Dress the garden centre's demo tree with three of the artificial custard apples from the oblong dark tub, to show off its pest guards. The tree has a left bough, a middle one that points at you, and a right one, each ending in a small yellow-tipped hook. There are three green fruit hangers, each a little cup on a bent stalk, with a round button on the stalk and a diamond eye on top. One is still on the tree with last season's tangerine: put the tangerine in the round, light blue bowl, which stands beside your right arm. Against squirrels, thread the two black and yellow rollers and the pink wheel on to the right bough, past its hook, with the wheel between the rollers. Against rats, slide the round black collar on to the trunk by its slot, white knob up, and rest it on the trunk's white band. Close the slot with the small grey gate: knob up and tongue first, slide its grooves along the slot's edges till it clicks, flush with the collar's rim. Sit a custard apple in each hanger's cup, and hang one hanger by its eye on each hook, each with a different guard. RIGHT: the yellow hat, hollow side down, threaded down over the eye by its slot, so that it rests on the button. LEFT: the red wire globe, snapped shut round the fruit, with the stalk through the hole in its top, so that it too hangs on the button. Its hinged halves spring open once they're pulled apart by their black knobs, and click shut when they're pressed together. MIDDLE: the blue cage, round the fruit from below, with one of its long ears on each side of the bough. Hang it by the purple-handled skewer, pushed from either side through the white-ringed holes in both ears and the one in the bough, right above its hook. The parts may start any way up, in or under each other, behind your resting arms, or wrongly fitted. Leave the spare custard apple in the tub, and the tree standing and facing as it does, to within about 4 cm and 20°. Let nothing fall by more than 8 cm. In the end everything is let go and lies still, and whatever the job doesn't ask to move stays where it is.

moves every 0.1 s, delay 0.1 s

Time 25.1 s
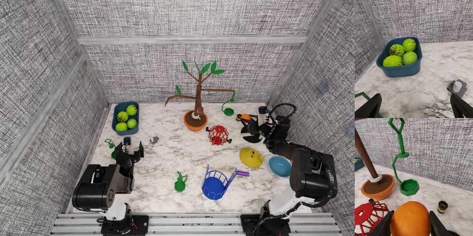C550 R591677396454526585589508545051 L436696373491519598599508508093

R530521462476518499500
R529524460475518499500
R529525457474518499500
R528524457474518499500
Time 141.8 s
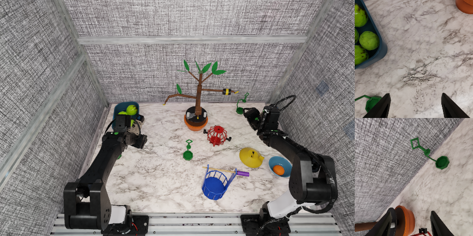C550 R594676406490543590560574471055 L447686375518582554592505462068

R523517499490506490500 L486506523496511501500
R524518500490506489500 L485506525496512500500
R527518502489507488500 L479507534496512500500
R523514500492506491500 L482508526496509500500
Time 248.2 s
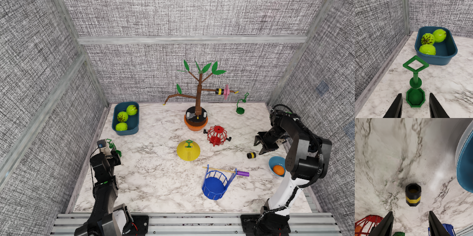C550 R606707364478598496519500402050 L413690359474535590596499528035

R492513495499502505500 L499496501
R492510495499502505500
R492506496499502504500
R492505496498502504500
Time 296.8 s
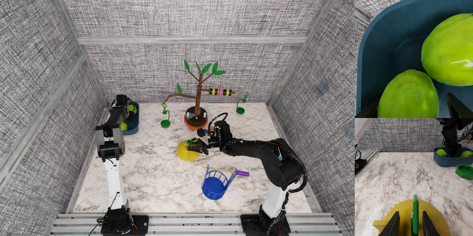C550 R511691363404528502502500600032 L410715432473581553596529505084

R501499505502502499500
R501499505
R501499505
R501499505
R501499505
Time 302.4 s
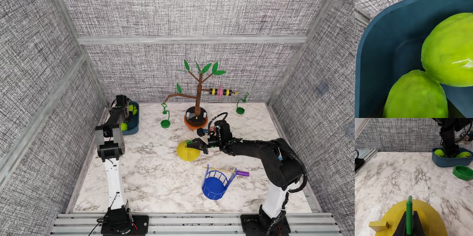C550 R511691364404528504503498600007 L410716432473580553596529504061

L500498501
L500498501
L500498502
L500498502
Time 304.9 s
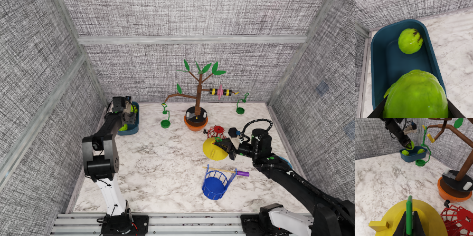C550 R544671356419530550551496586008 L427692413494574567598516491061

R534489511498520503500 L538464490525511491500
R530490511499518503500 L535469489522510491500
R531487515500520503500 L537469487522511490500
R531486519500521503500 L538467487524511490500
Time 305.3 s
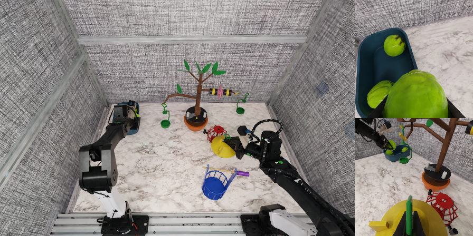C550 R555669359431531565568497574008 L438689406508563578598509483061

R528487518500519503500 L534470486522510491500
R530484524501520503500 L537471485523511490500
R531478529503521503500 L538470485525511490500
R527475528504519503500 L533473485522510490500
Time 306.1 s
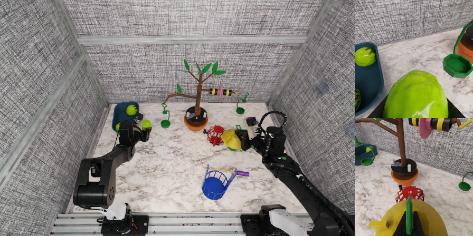C550 R571669373459537583589499545008 L457690392531539586594500466061

R526467545508521504500 L533473481524511489500
R525464547509521503500 L533475480524510490500
R524463549510521503500 L531477489521509491500
R522462550511520503500 L528479500518507492500
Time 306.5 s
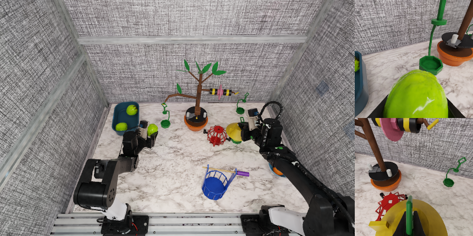C550 R578667384476539589596498527008 L467690387542524588590499457061

R522463550511520503500 L524480506516505493500
R519464551511519504500 L517480504513504494500
R516464551511519504500 L510478502511502496500
R514464551511518504500 L504476501510501496500
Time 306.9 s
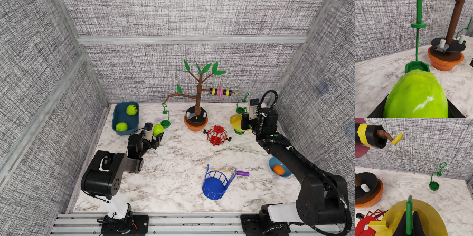C550 R584665397490539592599496512008 L472690388546518587588498453061

R510465548511517504500 L503479501508500497500
R508467542510516504500 L503481501507501497500
R505470536509514504500 L503483500507501498500
R504474529508512503500 L503483500507501498500
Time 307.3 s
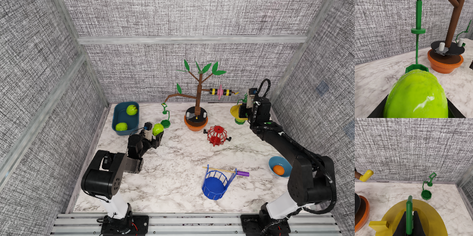C550 R587661412505536593600495496008 L472689388546515587588498453061

R503478522507510503500 L503483500507501498500
R498482515507508503500 L503483500507501498500
R493483510507506504500 L503483500507501498500
R490482507507504504500 L503485500506500498500
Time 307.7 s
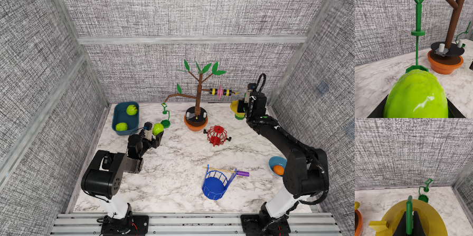C550 R587660416512536593599494490008 L472688389546514587588499453061

R489481507507504504500 L503487500505500498500
R490480508507504504500 L503488500504501498500
R490480508507504504500 L502489500504500498500
R491482508507503504500 L501489500504500498500
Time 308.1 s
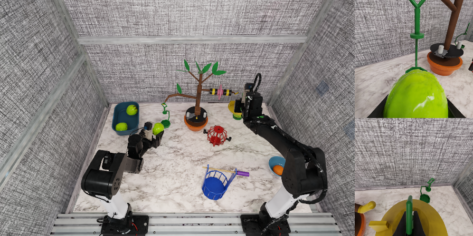C550 R583660416513536593599494489008 L473687388547513587588499453061

R494482507507503504500 L501489500504500498500
R497483507507503504500 L502489500504500498500
R498482507507503504500 L501489500504500498500
R498482508507502505500 L501489500504500499500
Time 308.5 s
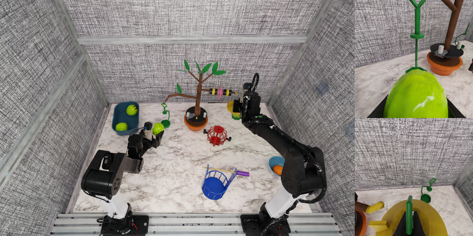C550 R583660415514536592599494488008 L473687388547513587588499453061

R497482508507502505500 L502489500504500499500
R497482508507502504500 L502489500504500499500
R497482508507502504500 L501489500504500499500
R497482507507502504500 L501489500504500499500
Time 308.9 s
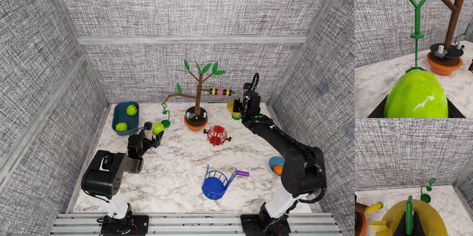C550 R583660416514536592599494487008 L473687388547513587588499453061

R497482507507502504500 L501489500504500499500
R497481507508502504500 L502489500504500499500
R497481507508502504500 L501489500504500499500
R496481507508501504500 L501489500504500499500
R496481507508501504500 L501489500504500499500
R496481507508501504500 L501489500504500499500
R496481507508501504500 L501489500504500499500
R496481507508501504500 L501490500504500499500
R497482507507501504500 L501492500503500499500
R498484506506501503500 L501494500
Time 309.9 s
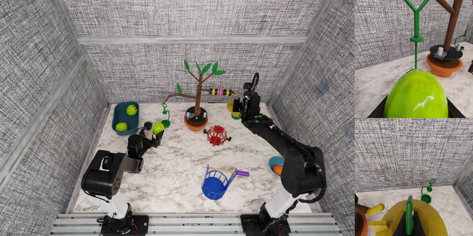C550 R582658416514534593599496487008 L473686389547511588588500453061

R500489504504501502500 L500496500
R500495503503501501500 L500497500
R500497502 L500497500
R500497502 L500497500
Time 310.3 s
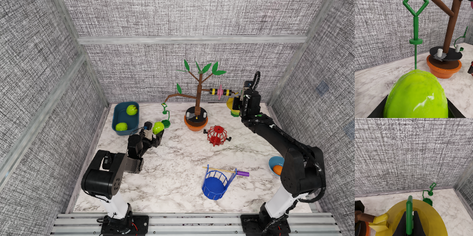C550 R582656417514531594599497487008 L473685389547510588588500453061

R500497502 L500497500
R500498501 L500497500
R500498501 L500497500
R500498501 L500497500
R500498502 L500497500
R500498502 L500497500
R500498501
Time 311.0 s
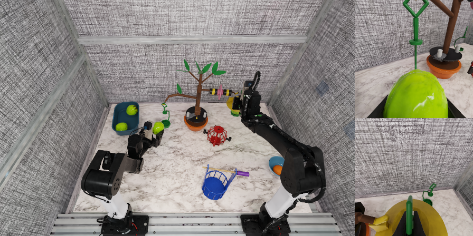C550 R582656417514531594599498486008 L473685389547510588588500453061

R500498501
R500498501
R500498501
R500498501
R500498501
R500498501
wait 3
R496499500 L502501504
R493499499 L505500509
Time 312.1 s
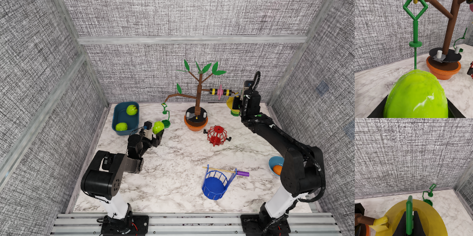C550 R582656417514530594599498486008 L473684389547509588588500452061

R490499498 L507501513
R489498498 L507506515
R490498498 L506515515495500500500
R491498498 L506519515494499501500
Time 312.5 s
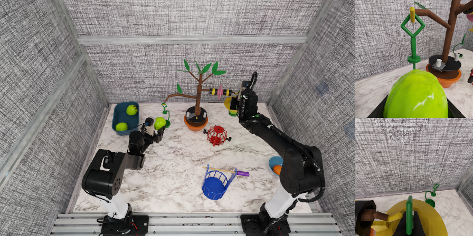C550 R578655417513530595599498487008 L476679393548504587588501452061

R492499497 L506518516494499501500
R492500497 L507517516495499501500
R493500498 L507517516495499501500
R494500499 L506518516495499501500
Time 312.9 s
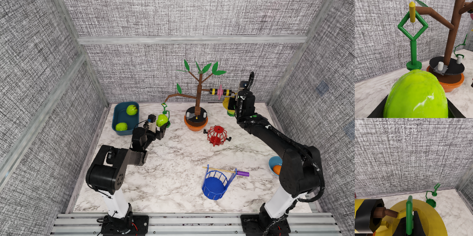C550 R576655416516529594599498484008 L479679398548504587587501452061

R495500499 L506518514495499501500
R497500499 L504518513495499501500
R498500500 L504518511495499501500
R498500500 L502518508495499501500
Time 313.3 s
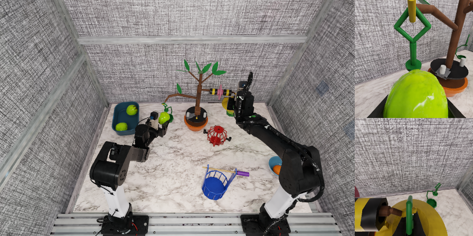C550 R575655416515529594599498485008 L481679402548505587588501452061

R498500500 L502518507495499501500
R498500499 L502518508495499501500
R498500499 L503518510495499501500
R498500499 L503518509495499501500
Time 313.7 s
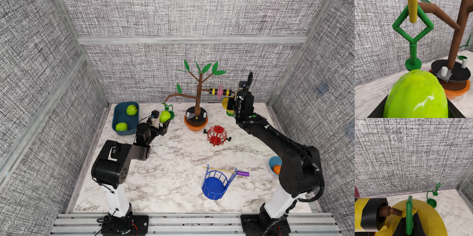C550 R575655416515529594599498485008 L482679404548505588588501452061

R498500499 L502518506495500501500
L500518503495500501500
R498500499 L499518502495500501500
L499518502495499501500
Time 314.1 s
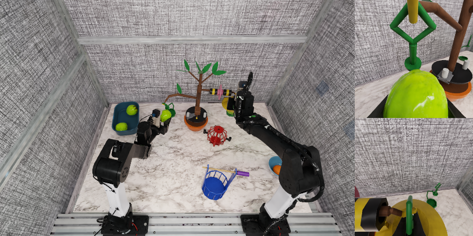C550 R575655416515530594599498485008 L482679405548505588588501452061

L499518502495499501500
L499518502496499501500
L499517502496500501500
L500517502496500501500
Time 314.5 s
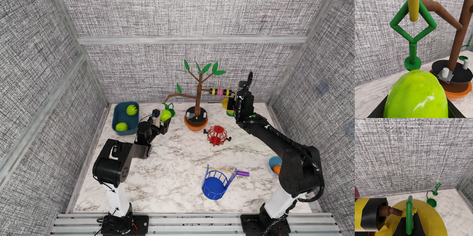C550 R575655416515530594599498485008 L482680405548505588588500452061

L499517502496500501500
L499517502496500501500
L499517502496500501500
L499517502496499501500
L499517502496499501500
L499517502496499501500
L499517502496500501500
L499517502496500501500
L500517502496500501500
L499517502496500501500
L499517502496500501500
L499516502496500501500
L499516502496499501500
L499516502496499501500
L499516502496499501500
L500516502496500501500
L500516502496500501500
R499502501 L500517502496500501500
R498504501500499501500 L500517502496500501500
R497506501 L499517502496500501500
R496508502 L499517502496500501500
R496510502501498502500 L499517502496500501500
R495512502 L499517502496499501500
R494514503501497502500 L499517502496499501500
R495514503 L499514502497500501500
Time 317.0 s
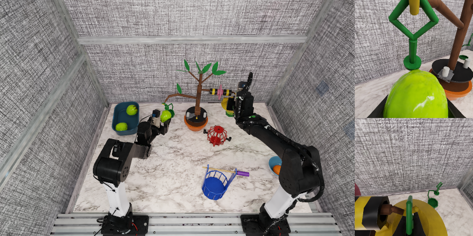C550 R575656416514530594599499486008 L482681405548506588588500452061

R496513503 L499510501
R497512503 L499509501
R497512502 L499509501
R497512502 L499509501
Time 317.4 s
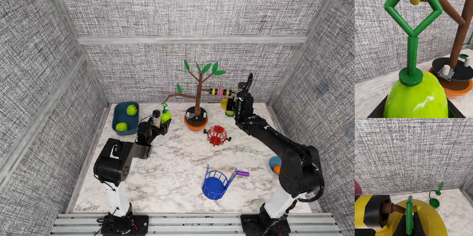C550 R574656416513529595599500487008 L482682405548507588588500452061

R498512502 L499509501
R498512502 L500508501
R498512502 L500505501
R498512502 L500502500
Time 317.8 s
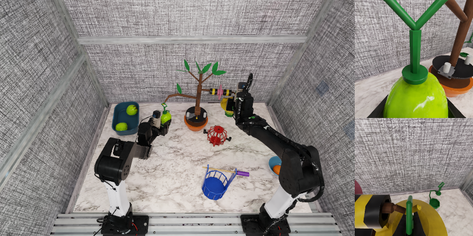C550 R574656416512529595599500487008 L482684405548509587588499452061

R498511502
R498511502
R502509502
R506508502
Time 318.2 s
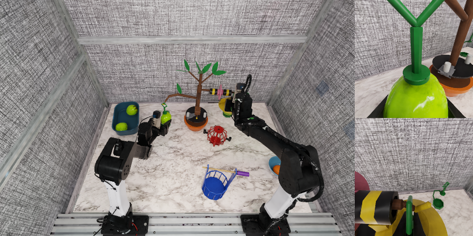C550 R571657416509529595600501491008 L482684405548509587588499452061

R508509502498503499500
R508509502498503499500
R508509502498503499500
R508509502498503499500
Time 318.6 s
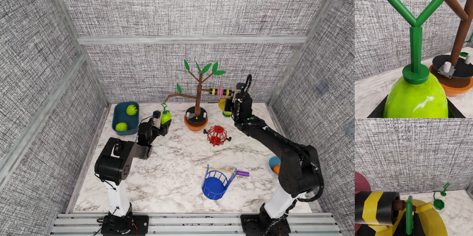C550 R571657416508528596600502491008 L482684405548509587588499452061

R508509502498504499500
R508509502498504499500
R508509502498503499500
R508508501498503499500
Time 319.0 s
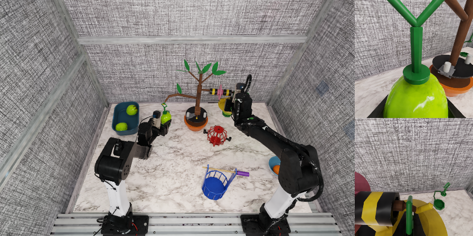C550 R571657417508528596600502491008 L482684405548509587588499452061

R508508501498503498500
R508508501498503498500
R508508501498503498500
R508508501498503499500
R508508501498503499500
R508508501498503499500 L499503500
R508508501498503498500 L499505500
R508508500498503498500 L499507500
R507508500498503499500 L500507500
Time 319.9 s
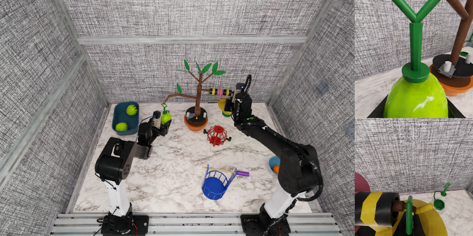C550 R571657417509528596600502491008 L482686405548509587588499452061

R507507500498503499500 L500507499
R507507500498503499500 L500507498
R507507500498502499500 L500504498
R506507499498502499500 L500503497
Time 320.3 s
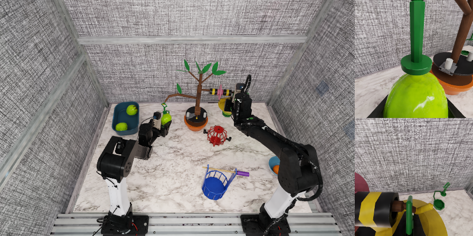C550 R571657417509528596600502490008 L482687406548509587588499452061

R506506499498502499500 L500502497
R505507499498502499500 L500502497
R506507499498502499500 L500503497
R506506499498502499500 L500504497
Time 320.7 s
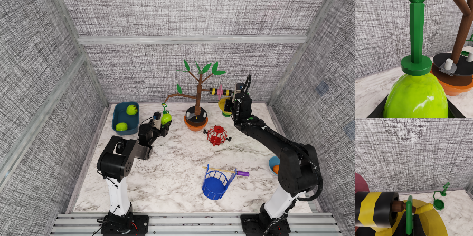C550 R571657417509528596600502490008 L482687406548508587588500452061

R506507499498502499500 L500504497
R506507499498502499500 L500504497
R506506499498502499500 L500504497
R505507499498502499500 L500504497
R505507499498502499500 L500504497
R506507499498502499500 L500504497
R506507499498502499500 L500503498
R506507499498502499500
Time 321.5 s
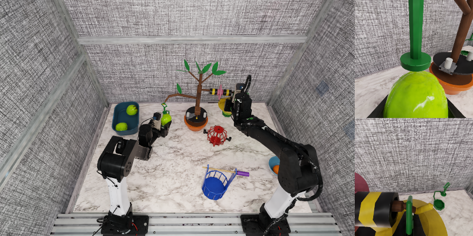C550 R571657417509528596600502490008 L482688405548509587588499452061

R506507499498502499500
R506507499498502499500
R506507499497502499500
R506507499497502499500
R506506499497502499500
R505507499497502499500
R505507499497502499500
R505507499497502499500
R506507499497502499500
R506506499498502499500
R505506499498502499500
R506506499497502499500 L500500500500499500532
R506506499497502499500 L500500500500499500532
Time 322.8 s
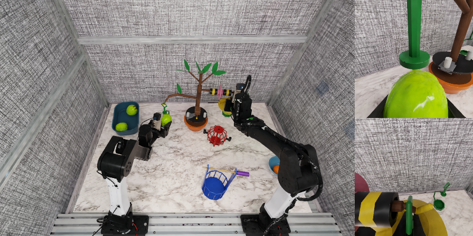C550 R571657417509527596600502490008 L482688405548509587588499452073

R507505499497502499500 L499500500500499500520
R508505499497502499500
R508505499498502499500 L499502500
R508503499498502499500
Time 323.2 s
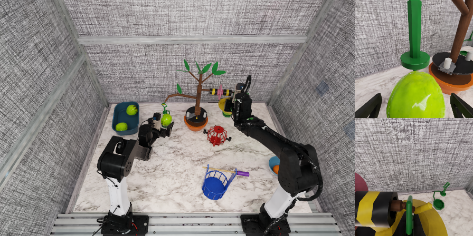C550 R572658417509528595599502490008 L482687405548508587588500452092

R508503499
R507502499 L499502501
R507502499 L499502501
R507502499 L499502501
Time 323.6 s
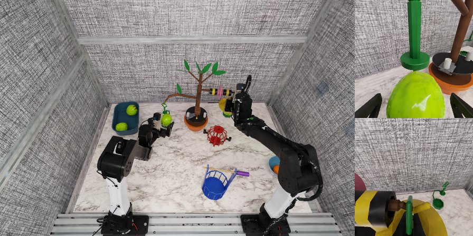C550 R572658417509529595599501490008 L482687405548508587588500452092

R506502499 L499502501
R506501499 L499502500
R506502499 L499502500
R506501499 L499502500
R506501499
R506501499 L499502500
R506501499 L499502500
R506501499
R506501499
R505500499
R503499499
hold
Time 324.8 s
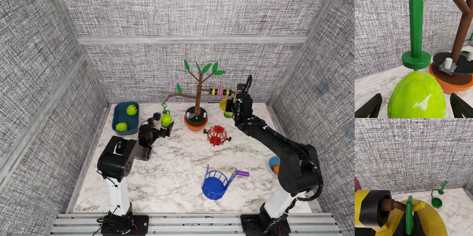C550 R573659417510530595599501489008 L482688405548508588588500452092

hold
hold
hold
R501498499
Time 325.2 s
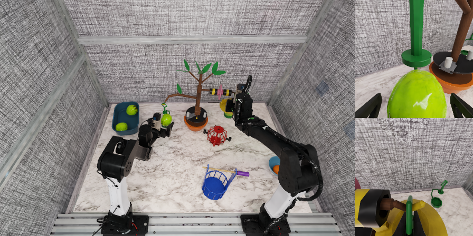C550 R574659417510530595599501489008 L482688405548509588588499452092

R501498499
R501498499
R501497500
R501497500
R500497499
R501497500501500500518 L495498490
R501498500501500500518 L489497479
R500497499501500500513 L485493471
R500497499 L482480471504500499500
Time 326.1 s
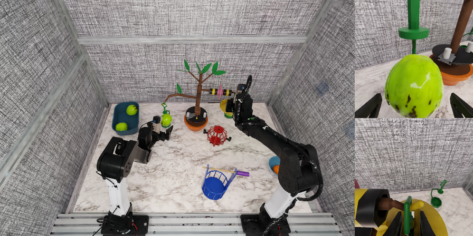C550 R574659417511530595599501488025 L480694399547515587588498453092

R500498499 L482472472507502498500
R499498499 L483472470507503499500
R499495491 L479474475504510502494
R498492483 L476475481501516506494
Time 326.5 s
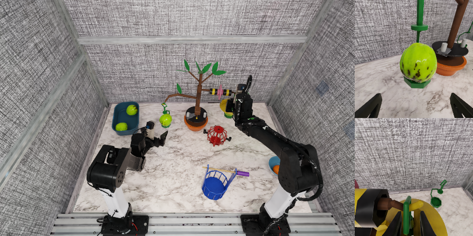C550 R574660417511530595599501488026 L473690391546514587588497453091

R497488474 L474478486498522509488
R496483470 L479486485494526510488
R492482463 L486490484492529510488
R490486458 L488493481490530510488
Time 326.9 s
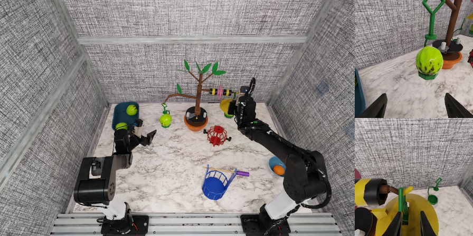C550 R575656408512528595599501487026 L459683388557521579580503441074

R491492466 L496496481492524507488
R495505467496496500500 L496495479492523506488
R497518466494494499500 L494495478492523506488
R497526466493492499500 L491490482494521505488
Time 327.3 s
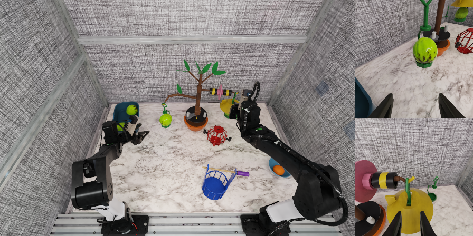C550 R574654397511528595599500489026 L455682386569533564567504426056

R496530471493489499500 L488492483494519504488
R495532476494485499500 L491501479491519503488
R495537477493483498500 L491501478490519503488
R495525484496486499500 L495499480492515501490
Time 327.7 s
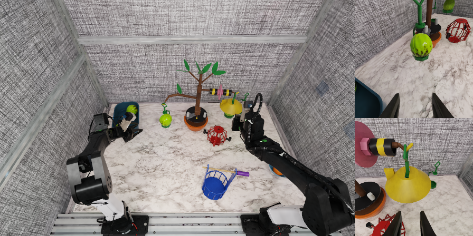C550 R576666388503537593600498497026 L448680385574542552555506417038

R493521485497485499505 L495496478493515500494
R492521484498483500505 L494494478492516500500
R496529480497482499500 L489490482492516501500
R494521485498485500500 L493491482494513499500
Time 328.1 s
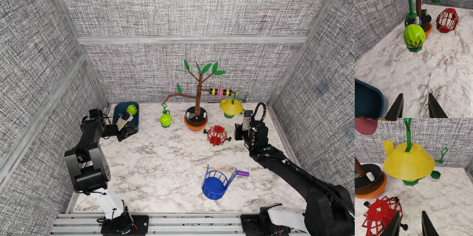C550 R578676382494542590600497508030 L443679383577549540544505410032

R491521485499484500500 L500494480494509498500
R491521484499483500500 L505496482495506497500
R494529479498482499500 L505496489496503497500
R493520484498484500500 L503495494498501497500
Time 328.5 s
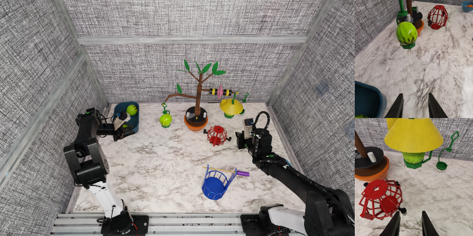C550 R579685377486546588598497517030 L443679380580550534538502407032

R490520487499484500500 L502495497498501497500
R489518490500484500500 L502495497498501497500
R491523489499484500500 L502495497498501497500
R491525490498485500500 L501495498498500497500
